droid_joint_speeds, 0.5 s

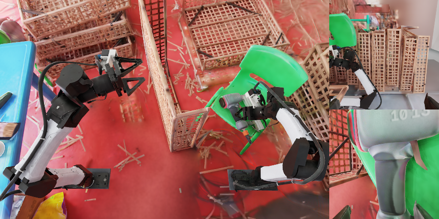R joints -8 90 57 -45 -28 -14, 313 -361 81, 26 45 -86, 22 -89 -40, 68. L joints -34 80 97 -18 32 -89, 290 100 502, 42 -91 -1, 0 -1 100, 91. Camera -55 11 1032, 38 2 -92, 1 -100 -1

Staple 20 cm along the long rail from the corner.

[-0.09, -0.15, 0.41, -0.60, -0.03, -0.10, 0.26, 0.00, 0.00, 0.00, 0.00, 0.00, 0.00, 0.00]
